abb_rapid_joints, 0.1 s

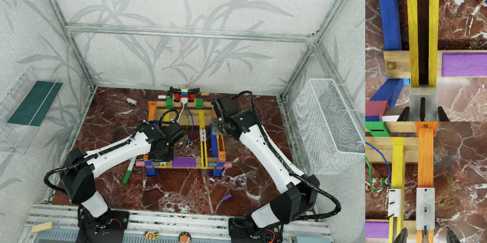R joints 31 86 88 -63 15 24, 333 -158 240, 53 2 -85, 5 -100 1, 39. L joints -48 93 79 -66 -8 -50, 232 78 135, 20 -1 -98, 5 -100 2, 27. Camera -155 -23 967, 57 3 -82, 6 -100 0
T_ROB_R: MoveAbsJ [30.9,86.3,88.3,-62.8,15.4,24.1], vmax, fine, tool0;
T_ROB_R: g_MoveTo 39.1;
T_ROB_L: MoveAbsJ [-47.8,92.7,79.0,-66.3,-8.1,-50.1], vmax, fine, tool0;
T_ROB_L: g_MoveTo 26.6;

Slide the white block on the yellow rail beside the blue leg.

T_ROB_R: g_MoveTo 39.9;
T_ROB_L: MoveAbsJ [-45.9,95.2,81.5,-65.6,-9.3,-47.8], vmax, fine, tool0;
T_ROB_L: g_MoveTo 24.7;
